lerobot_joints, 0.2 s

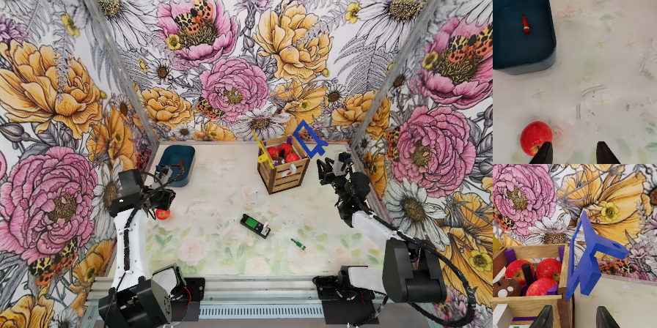R joints -1 74 33 40 -18 4, 406 -253 249, 95 31 -2, 31 -95 -7, 35. L joints 22 61 58 -51 23 29, 278 346 203, 64 -18 -75, -26 -97 1, 36. Camera -138 63 879, 64 -1 -77, 0 -100 1
{"right_j1.pos": -0.6, "right_j2.pos": 74.2, "right_j3.pos": 33.1, "right_j4.pos": 40.4, "right_j5.pos": -18.2, "right_j6.pos": 4.4, "right_grip.pos": 38, "left_j1.pos": 21.6, "left_j2.pos": 61.2, "left_j3.pos": 57.7, "left_j4.pos": -51.1, "left_j5.pos": 23.3, "left_j6.pos": 29.0, "left_grip.pos": 39}

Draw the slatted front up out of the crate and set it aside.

{"right_j1.pos": 6.4, "right_j2.pos": 73.6, "right_j3.pos": 28.6, "right_j4.pos": 43.3, "right_j5.pos": -11.2, "right_j6.pos": 3.6, "right_grip.pos": 39, "left_j1.pos": 21.6, "left_j2.pos": 61.2, "left_j3.pos": 57.7, "left_j4.pos": -51.1, "left_j5.pos": 23.3, "left_j6.pos": 29.0, "left_grip.pos": 39}
